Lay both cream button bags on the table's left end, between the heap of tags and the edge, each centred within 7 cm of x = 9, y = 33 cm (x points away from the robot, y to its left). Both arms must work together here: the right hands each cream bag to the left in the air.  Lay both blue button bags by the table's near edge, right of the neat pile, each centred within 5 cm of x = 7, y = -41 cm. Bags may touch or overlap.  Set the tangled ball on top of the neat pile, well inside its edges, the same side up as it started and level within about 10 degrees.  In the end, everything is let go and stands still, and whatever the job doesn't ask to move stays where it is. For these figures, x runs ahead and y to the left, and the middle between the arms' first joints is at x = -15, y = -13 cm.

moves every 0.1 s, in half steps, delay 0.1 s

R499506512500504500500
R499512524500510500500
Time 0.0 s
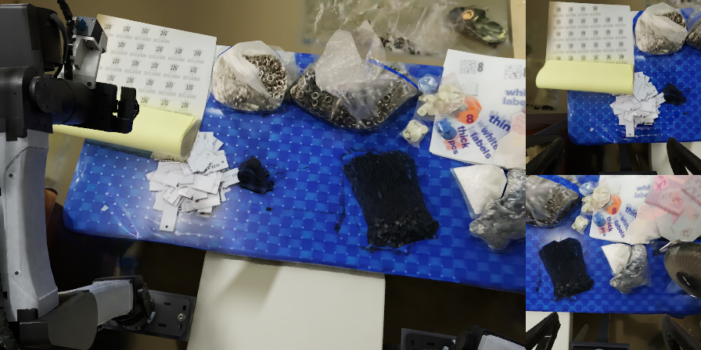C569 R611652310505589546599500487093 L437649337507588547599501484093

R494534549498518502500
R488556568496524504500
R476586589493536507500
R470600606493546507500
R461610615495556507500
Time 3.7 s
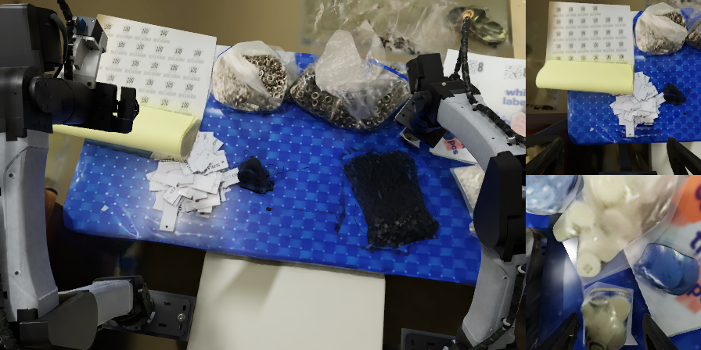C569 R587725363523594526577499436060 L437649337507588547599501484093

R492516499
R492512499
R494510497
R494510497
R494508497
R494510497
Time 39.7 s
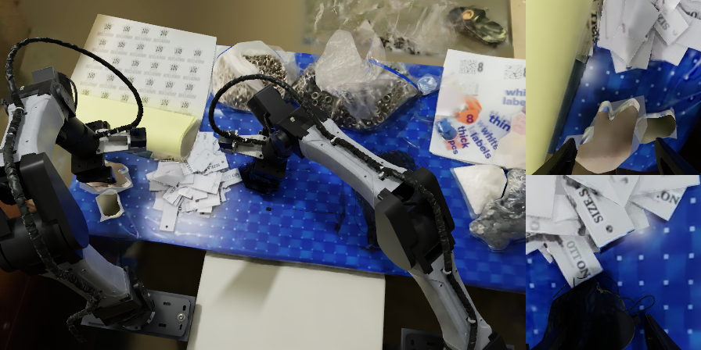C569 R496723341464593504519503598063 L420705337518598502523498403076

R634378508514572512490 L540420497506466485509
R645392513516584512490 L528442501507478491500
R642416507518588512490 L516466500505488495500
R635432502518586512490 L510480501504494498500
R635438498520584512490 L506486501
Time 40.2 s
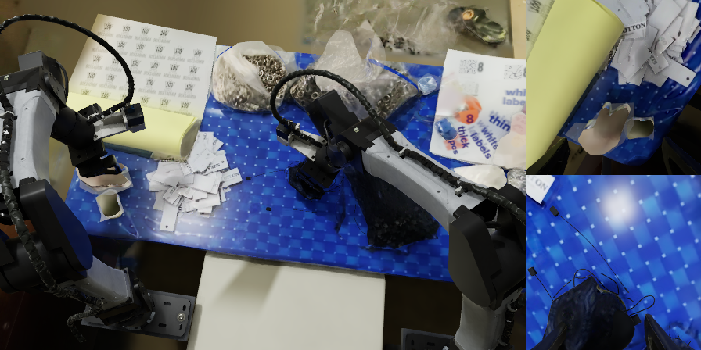C569 R526714335473594518559502581063 L424696337523597507536498407085

R637436500522582514490 L504486502506498499500
R639434500524574515490 L504486504506498501500
R639436500526564515490 L504486504506498501500
R618454508526540513490 L504488502
R594470515528520513490 L502492502
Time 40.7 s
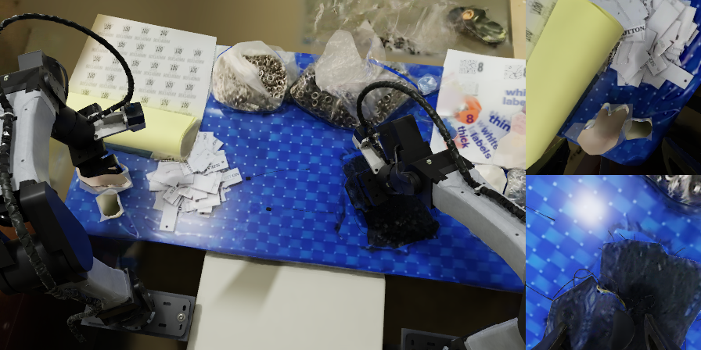C569 R560711327485593533591500542063 L425694337523597508537499407085

R559502521525506509490
R537524522521500508490
R511522521519496508490
R497514523517496508490
R493504523513496509490
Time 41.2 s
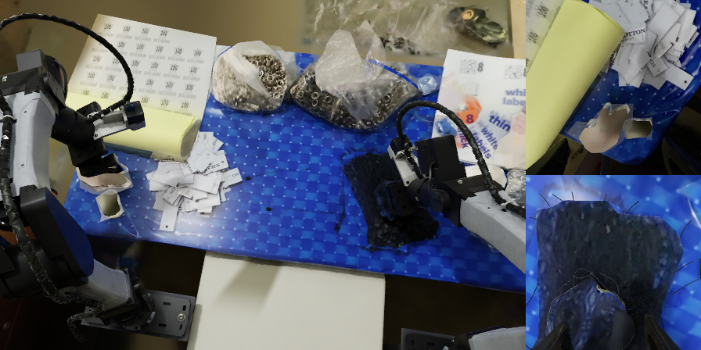C569 R571721325488593536593498536063 L425694337522597510538501407085

R490496521513496509490
R490492519511496507490
R491496511507496505490
R493494509507496505490
R493494509507496505490
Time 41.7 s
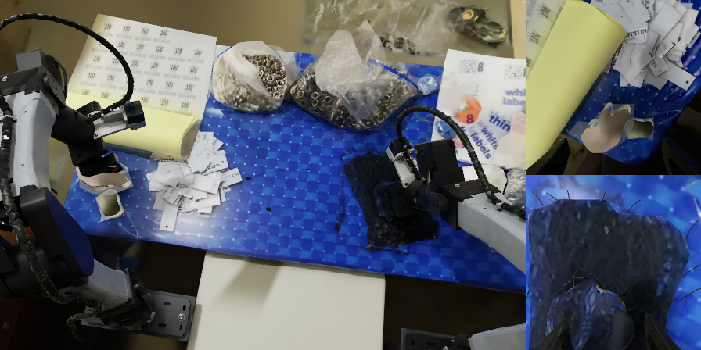C569 R571722326487592537593499536063 L425694338522597510538501407085

R493494509507496505490
R493494509506496503490
R493492509504496504490
R493492509504496504490
R493492509504496504490
R493492509504496504490
R493490509504496504490
R493486509504496504490
R493486509504496504490
R493486509504496504490
R493484509504496504515
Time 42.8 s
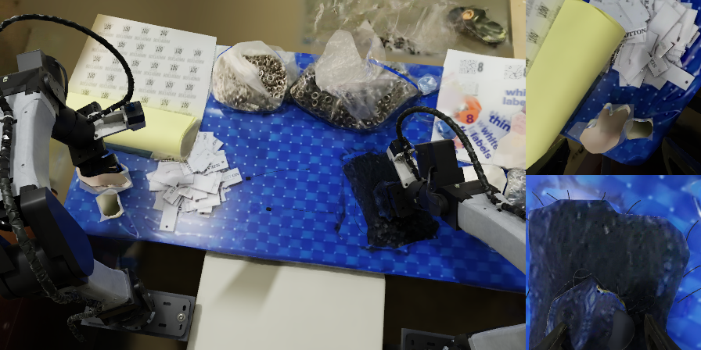C569 R571722326487592538593499536063 L425694338522597510538501407085

R493482509504496504515
R496476500502494502513
R497470490498492502500
R498446486496488500500
R498420484496484498500
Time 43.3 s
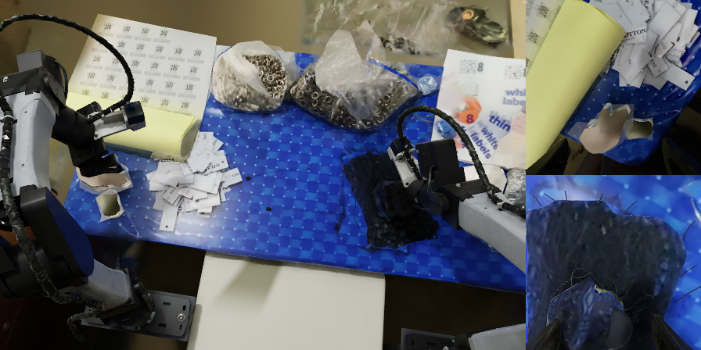C569 R571722325487593535593499537076 L425694338522597510538501407085

R520402512494484497496
R542392547493484495495
R574416578483488494490
R592454582471488493492
R598482581465488496489
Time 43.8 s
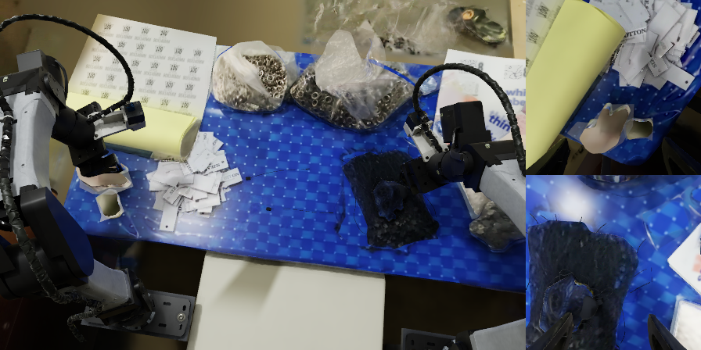C569 R580709335491595529592496540067 L425694338522597510538501407085

R598486581468488498492
R585482589482490500490
R572484596494492503494
R545498575500494504500
R523508560502494504500
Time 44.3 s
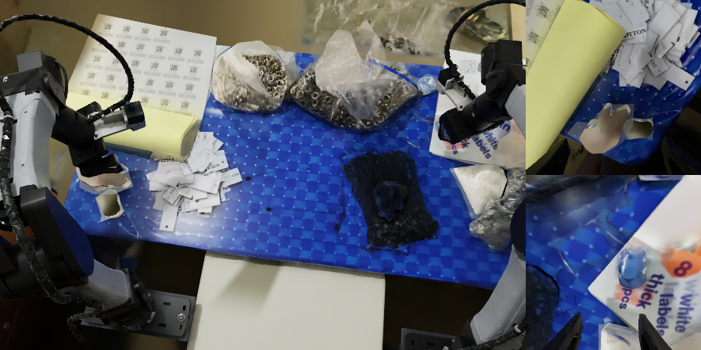C569 R603712360495599516592498539052 L425694338522597510538501407085

R504508534503494506500
R497498525505496505500
R494484517507496505500
R492472517509496505500
R492470517509496505500
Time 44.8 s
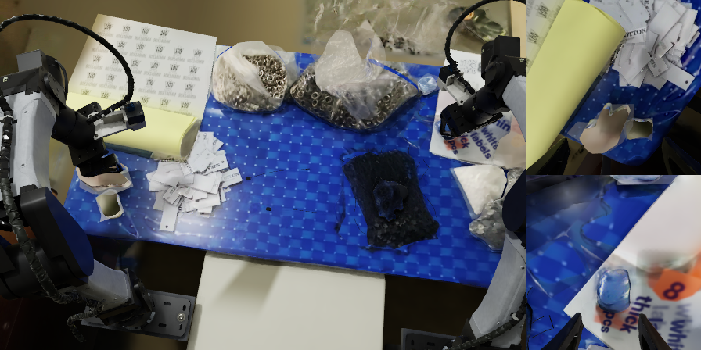C569 R604717362495599513592499540052 L425694338522597510538501407085

R492470515509496505500
R491472513509496505500
R491474511507496505500
R493474511507496505500
R495478509506498503500
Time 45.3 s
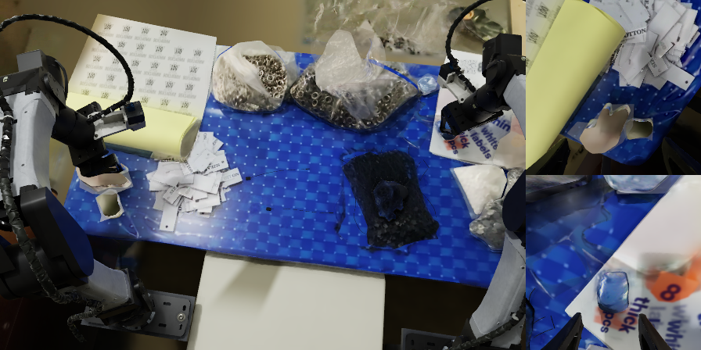C569 R604716364494599515591499541052 L425694338522597510538501407085

R496486502
R498492498
R500492498
R500492498
R500492498
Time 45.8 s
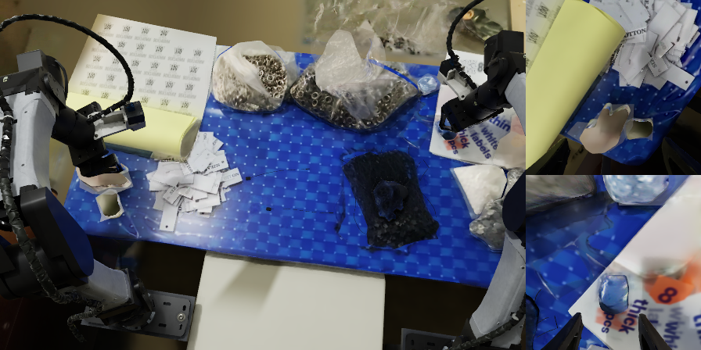C569 R603715364493598516591500541052 L425694338522597510538501407085

R500492498
R502492498
R502492500
R500494502
hold
hold
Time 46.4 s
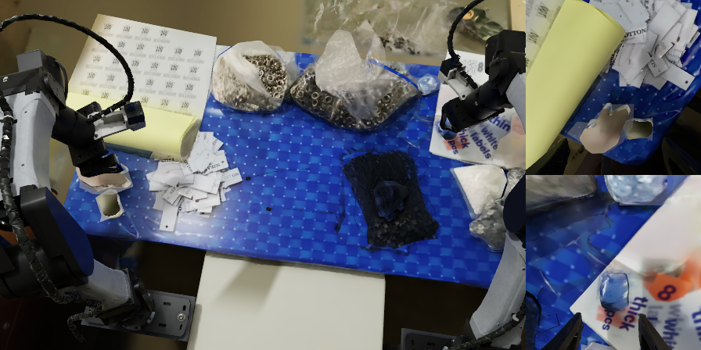C569 R603714364493598517591500541052 L425694338522597510538501407085

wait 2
R503512506502494500500
R503522512504488500500
R504542514504482500500
R504558514502480500500
R503564508500486500500
R504568502496494500500
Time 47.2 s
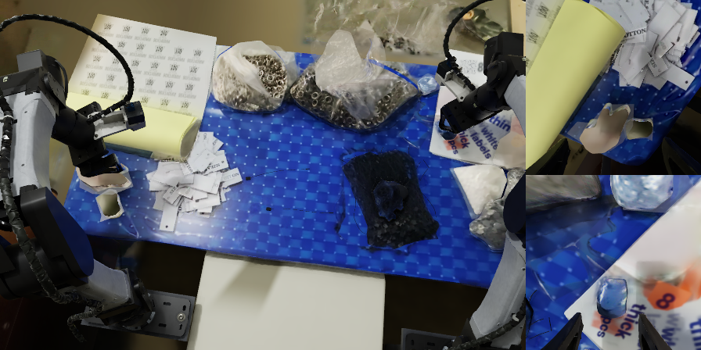C569 R603716366493598519587497548052 L425694338522597510538501407085

R504568496492498503500
R503562494490500503500
R501554494492500503500
R501548494492498503500
R501544494492498503500
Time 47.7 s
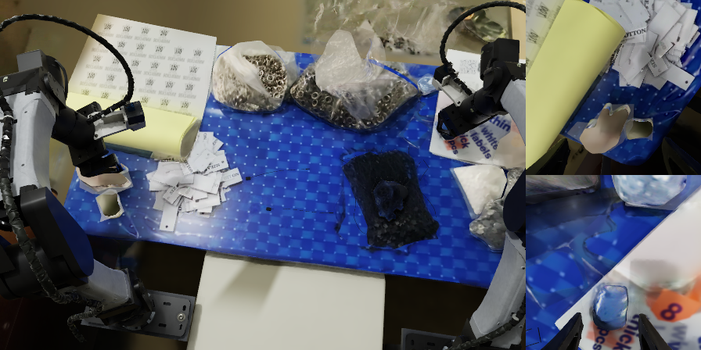C569 R603720365492598519587498549052 L425694338522597510538501407085

R502540496492498503500
R502538496492500503500
R502538496492500503500
R502534496494500503500
R500520500
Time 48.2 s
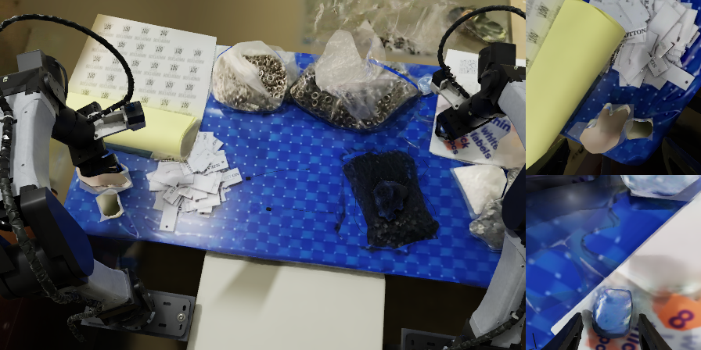C569 R604725364491598515587500549052 L425694338522597510538501407085

R500504502
hold
hold
hold
hold
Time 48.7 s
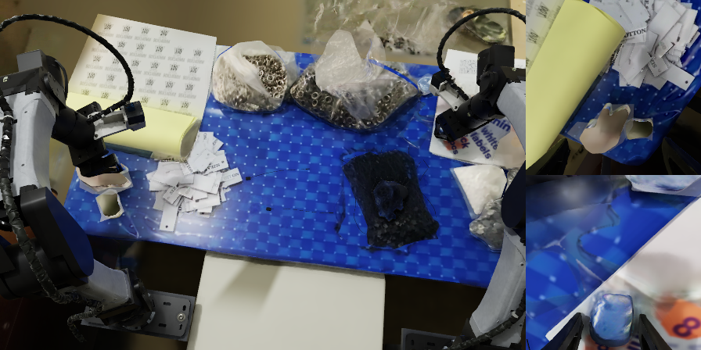C569 R604725365491598516587500549052 L425694338522597510538501407085

hold
hold
R500502498498500498460
R500502498498500498460
R498502496498500500467
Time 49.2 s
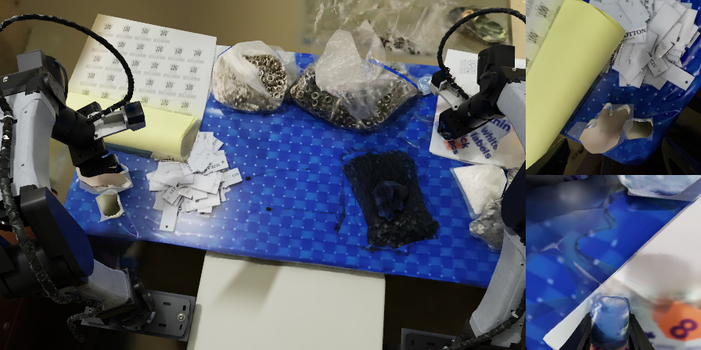C569 R604725365491598517587499549031 L425694337522597510538501407085

R498502496498500500469
R498502496498500500469
R498502496498500500469
R497494488494500501490
R498486482490500501490
R498462482490502501490
R499438488494502501490
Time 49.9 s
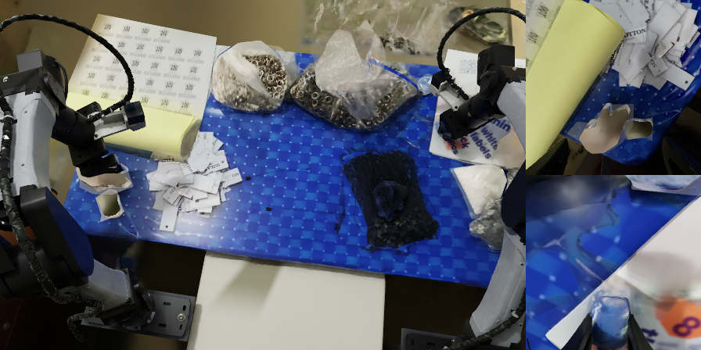C569 R604724363491599513587502549031 L425694337522597510538501407085

R499408492504512498490
R499386492512522497490
R490398447512540497490
R483406407514556496490
R472430364509566495490
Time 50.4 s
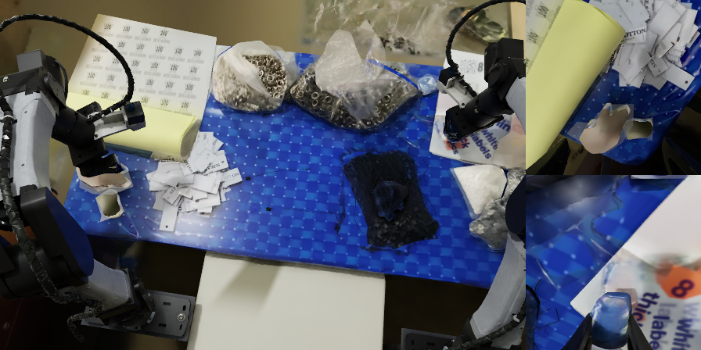C569 R602715353492599510593504537031 L425694337522597510538501407085

R470448363509574493490
R470464365513576492490
R472470364515574492490
R472472362519564492490
R472472366523556493490
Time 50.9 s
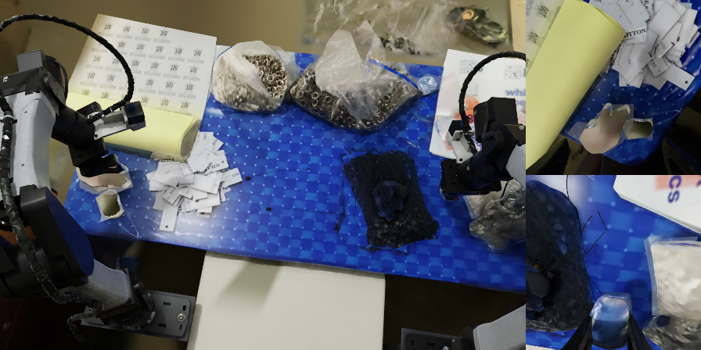C569 R593712317498600507600502499031 L425694337522597510538501407085

R475486390528538495490
R478502412528522497490
R486530451524512497490
R491552479522506495490
R500552498518506496490
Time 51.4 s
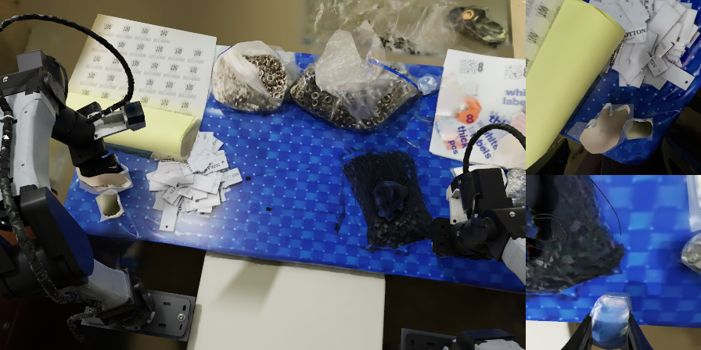C569 R587717294500599513599502488031 L425694337522597510538501407085

R501542508516504496490
R504524520516504496490
R505516522513504494490
R506508517511502495490
R506504513509502495490
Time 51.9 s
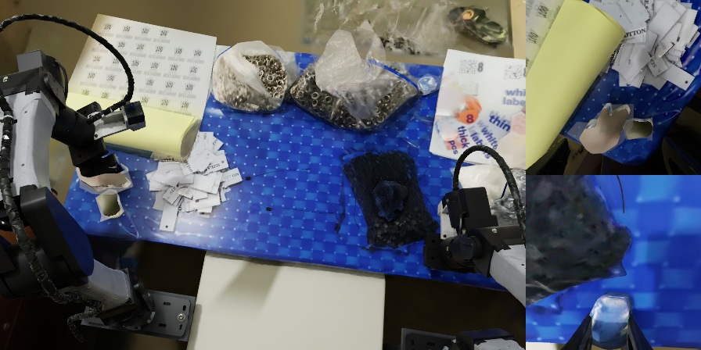C569 R587725291500599513599502487031 L425694337522597510538501407085

R506498513509502495490
R506496513509502495490
R506494513509504495490
R506494513509504495490
R508494513509504495490
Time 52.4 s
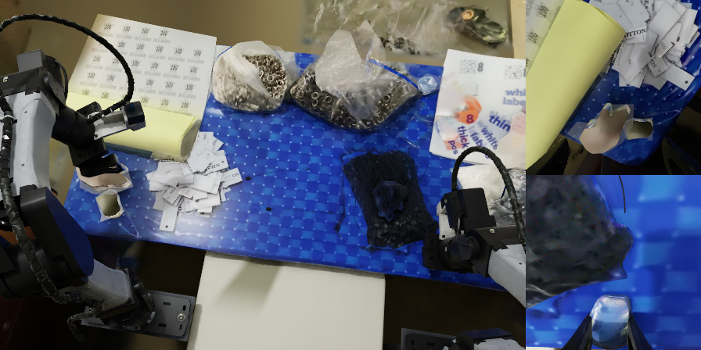C569 R587726291500599513599501487031 L425694337522597510538501407085

R506494513509502495490
R505494511510502497490
R505494507508502497490
R505494505506502499490
R502496504
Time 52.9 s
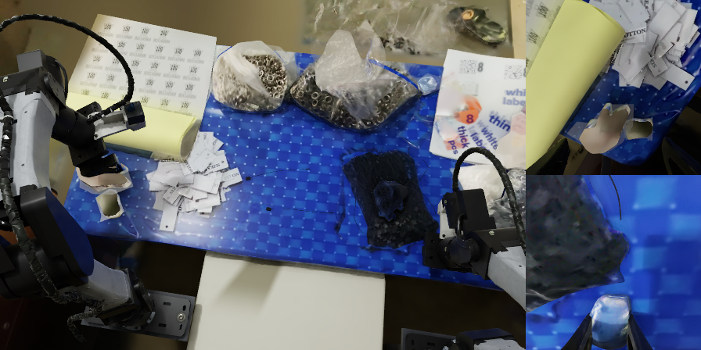C569 R587725293502599516599500486031 L425694337522597510538501407085

hold
hold
hold
R500498500500500500515
R500496498500500500515
R501484494502502500514
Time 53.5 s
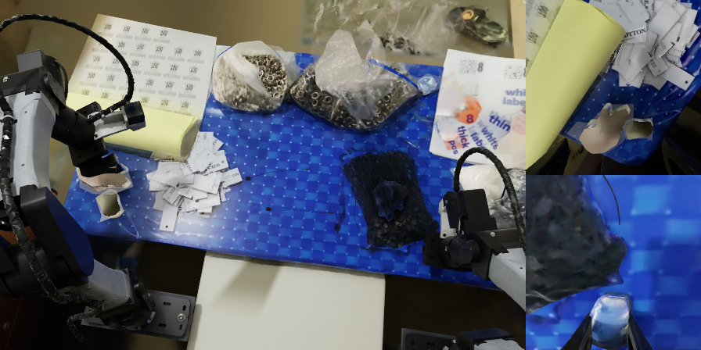C569 R587725293502598517599500486044 L425694337522597510538501407085

R503474490504504500500
R504444496516508500500
R506420503526512501500
R511416555524520499500
R514420605516526496500
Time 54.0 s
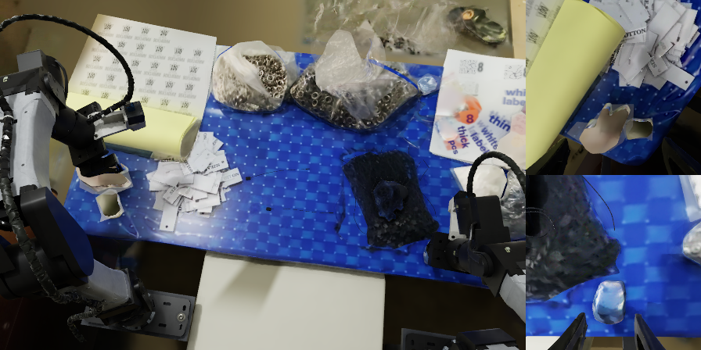C569 R588714294503595532598504482045 L425694337522597510538501407085

R518446653504532496500
R524474668497536494500
R528486672501540494505
R529482676509540493505
R529482676515540492500
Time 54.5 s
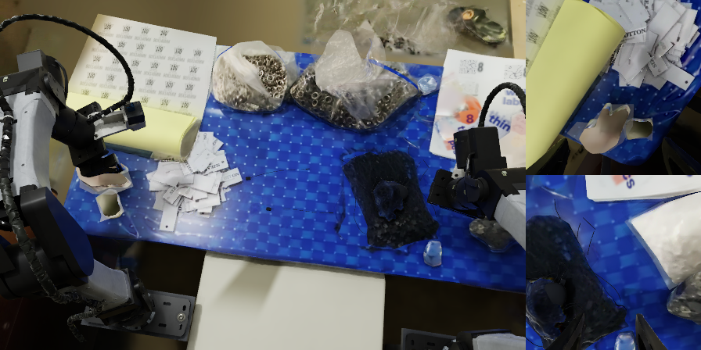C569 R591708326512595528593500462049 L425694337522597510538501407085

R530486672517540492500
R530490668517538494500
R530494668517536494500
R531498661515532494505
R531502657515530494505
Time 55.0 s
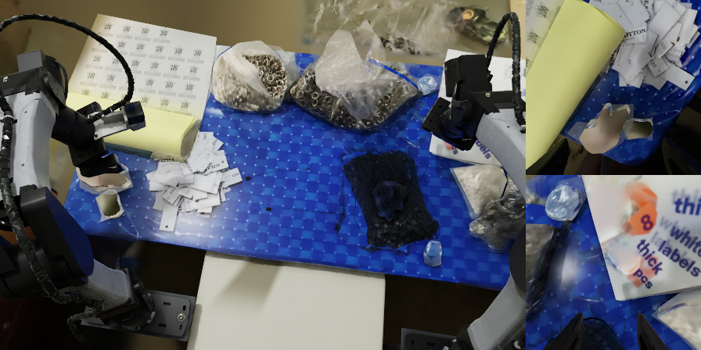C569 R594706359520591536584503445051 L425694337522597510538501407085

R528510650512524497500
R527518642510518497500
R523536610506510497500
R521552576502506498500
R517556538496504496500
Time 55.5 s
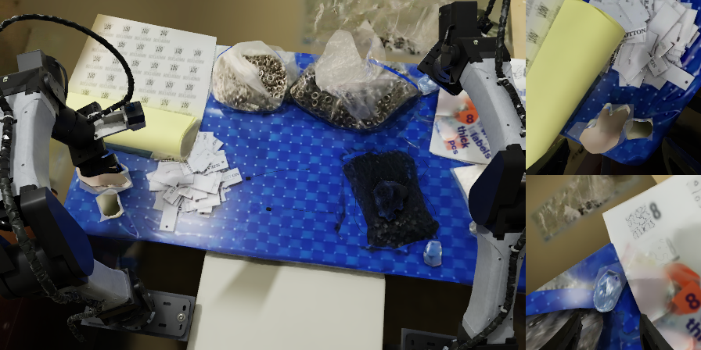C569 R597706390525586545577511437054 L425694337522597510538501407085

R513548529
R512532515
R511520509
R510516501
R510514503
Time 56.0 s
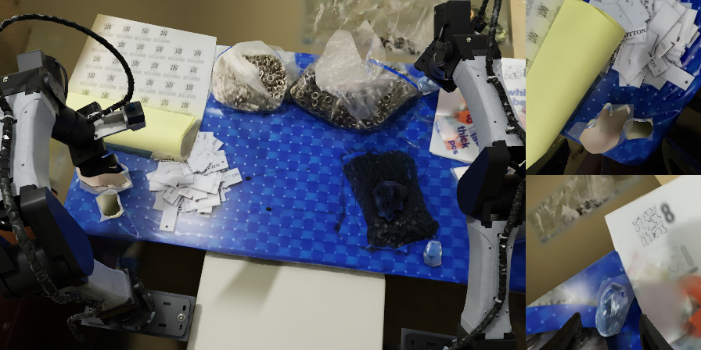C569 R597711394525586544577510437054 L425694337522597510538501407085

R510516503
R511518505
R510516503
R508514501
R504508500
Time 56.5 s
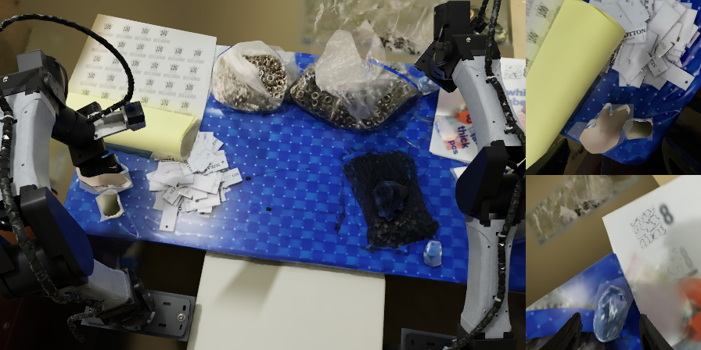C569 R598712395526586543576509436054 L425694337522597510538501407085

hold
hold
hold
R495506511506496501500
R490514519510492501500
R488534520508490501500
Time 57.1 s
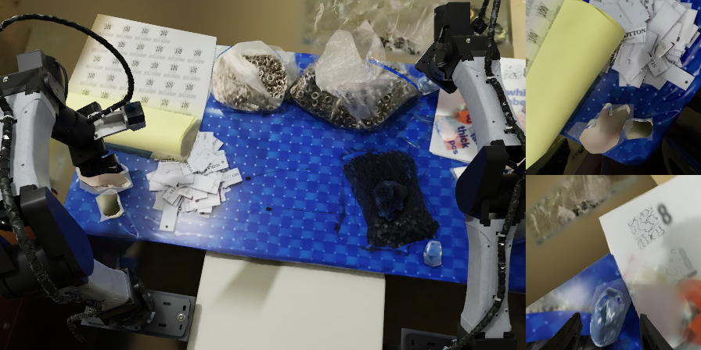C569 R599714395527586543576508436054 L425694337522597510538501407085

R486540516506486501500
R488530514506488501500
R489532507502492502500
R488522503502494504500
R488518501500494504500
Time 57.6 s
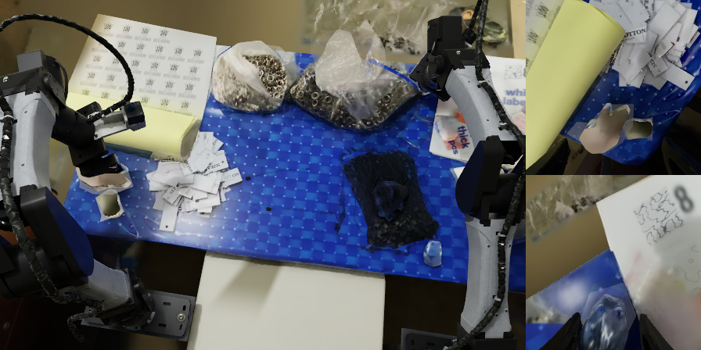C569 R599722396527585545578508438054 L425694337522597510538501407085

R488520497498494504500
R488512499498494504500
R488510499500494504500
R488510497498494504500
R488510497498494504500
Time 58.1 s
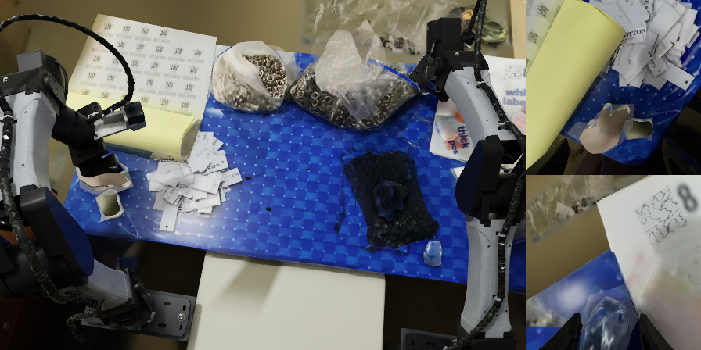C569 R599723396527585545578508438054 L425694337522597510538501407085

R488506499500494504500
R490506499
R492504499
R494504497
R494504497
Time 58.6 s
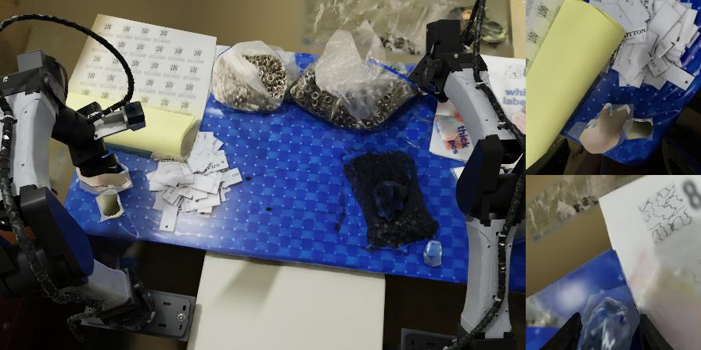C569 R598724396526585545579508439054 L425694337522597510537501407085

R494502497
R492502497498498504460
R494502497498500504460
R491504495498498504464
R495502495498500502474
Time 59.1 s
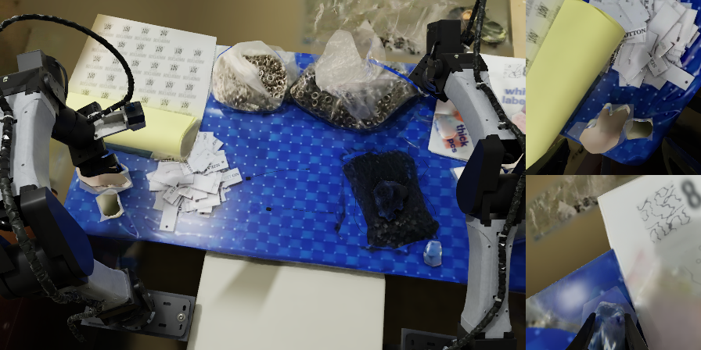C569 R599724396526585546579508440026 L425694337522597510537501407085

R497502494498500502474
R497502494496500502474
R497494490
R496488484
R495468476494500501490
R496450468494500501490
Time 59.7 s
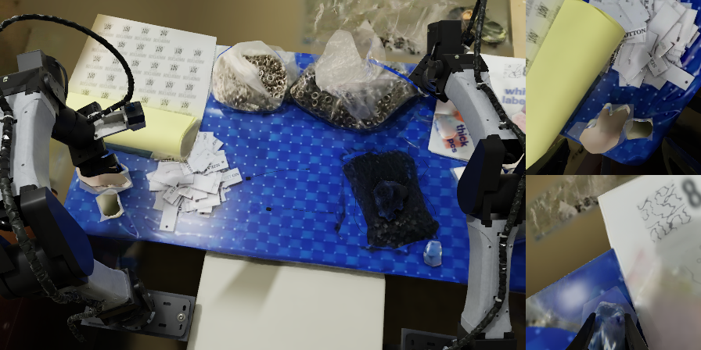C569 R598724395524586546580510440026 L425694337522597510537501407085

R494418462498496498490
R494388462506494497490
R495376442510482497490
R495376426516472496490
R498406396512462497490
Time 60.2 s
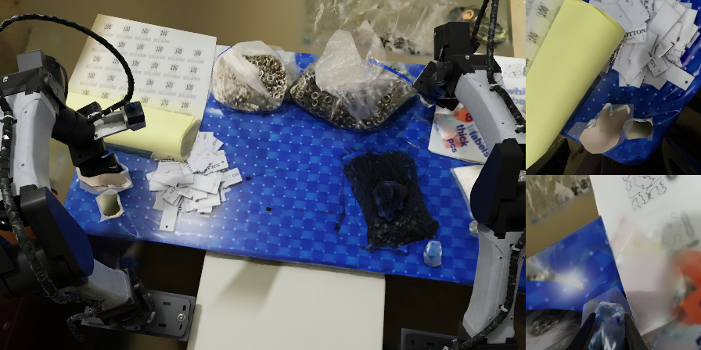C569 R596716380518590539583507445026 L425694337522597510537501407085

R503432387512454497490
R508452382512450497490
R514460380514448496490
R512460380518448496490
R510458380522448497490
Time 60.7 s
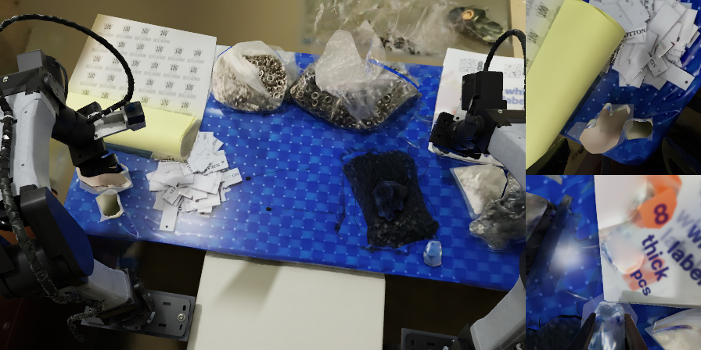C569 R596713345504593537595508470026 L425694337522597510537501407085

R510462378524454495490
R511468376524458495490
R513474374525468493490
R515476375527476493490
R517488405527488491490
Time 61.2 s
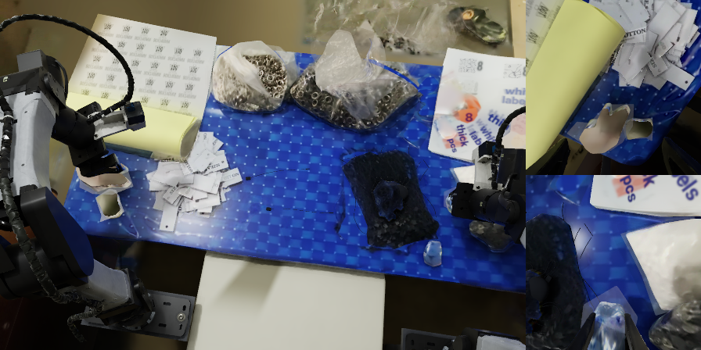C569 R598712313494589544599512490026 L425694337522597510537501407085

R518500433525494489490
R516528468517496490490
R517546488515498490490
R517542504513500492490
R516528514511500493490
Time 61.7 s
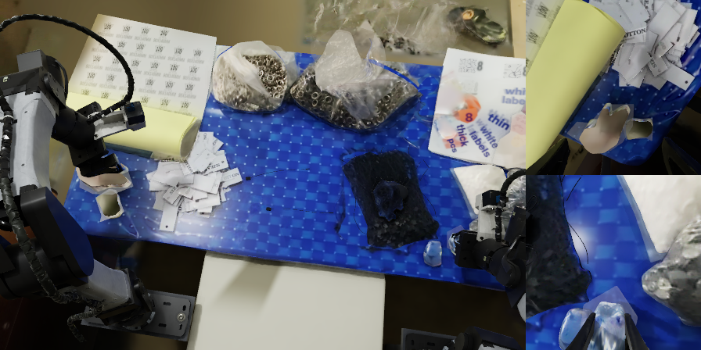C569 R599720299494588548599511491026 L425694337522597510537501407085

R517508524513500492490
R515502526513500492490
R513498521511500493490
R512502513505500493490
R511502507501500494490
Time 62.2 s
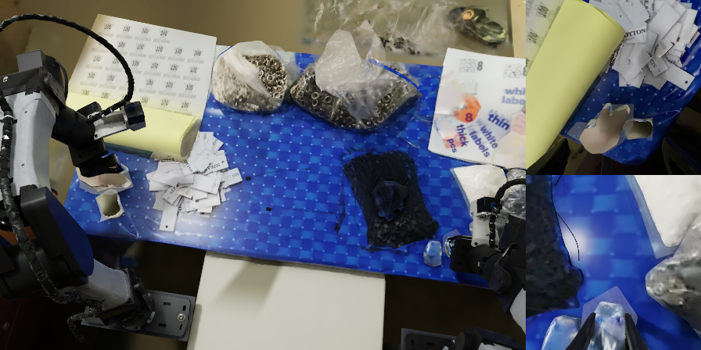C569 R599725299494586551599511492026 L425694337522597510537501407085

R511500505
R510500503
R510500503
R510500503
R510500503
R510500503
R510500503
R510498503
R510494503
R510494503
R510494503
R510492503499502494520
R510490503499502494520
R507486491494502497518
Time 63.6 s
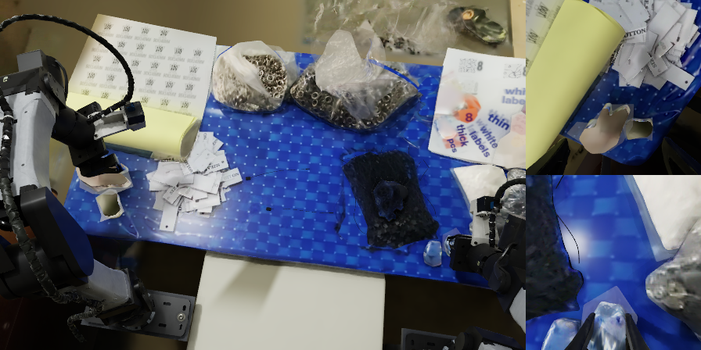C569 R599725299494586550599512492045 L425694337522597510537501407085

R504478481488502497500
R506448479484500498500
R510418485485500496500
R525376491489502489523
R539354487490506483523
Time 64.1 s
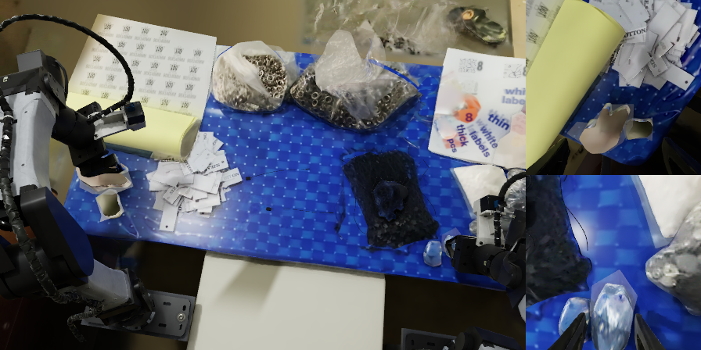C569 R599715297493589544599512492056 L425694337522597510537501407085

R547358486493508479530
R547372488495508478519
R539406493498506482516
R535426504504506485507
R525456505503504490500
